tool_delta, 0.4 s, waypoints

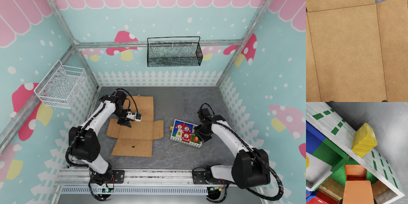R 286 807 302, -7 100 1, 45 4 -89, 24. L -151 745 381, 36 93 -6, -18 1 -98, 45. Camera 881, -1 80 59, 100 1 0

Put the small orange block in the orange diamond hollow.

R498491511508497499494 L500500500500500500499
